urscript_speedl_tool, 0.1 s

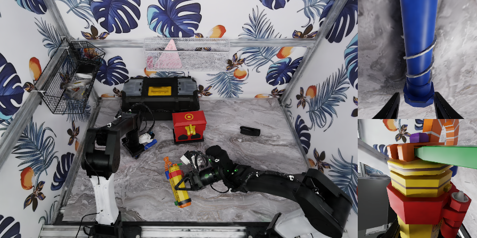R 1 738 265, -91 33 -23, 25 92 31, 41. L -225 873 481, -11 99 -9, 65 1 -76, 48. Camera 900, 0 78 63, 100 0 0

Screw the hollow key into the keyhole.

speedl(in_tool([0.000, 0.000, 0.000, 0.00, 0.00, 0.00]), a=5) # right
rq_move(255) # right
speedl(in_tool([0.000, 0.000, 0.000, 0.00, 0.00, 0.00]), a=5) # left
rq_move(120) # left
